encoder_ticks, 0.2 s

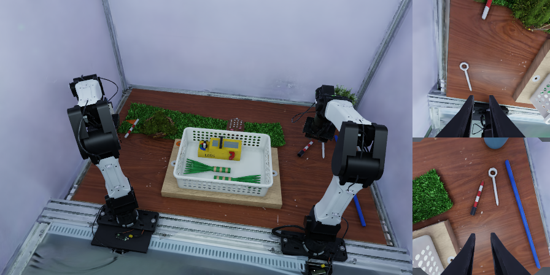R joints 1 91 72 -49 7 16, 361 -322 138, 36 -13 -92, -30 -95 2, 29. L joints 31 86 73 -76 5 15, 226 425 151, 7 -7 -100, 27 -96 8, 28. Camera -440 -13 882, 70 9 -71, 15 -99 1
2056,3084,2866,1486,2132,2235,29,2399,3022,2881,1181,2100,2216,28

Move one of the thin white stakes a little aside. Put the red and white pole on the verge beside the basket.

2100,3194,2829,1661,2231,2433,28,2466,3105,2808,1235,2031,2218,28
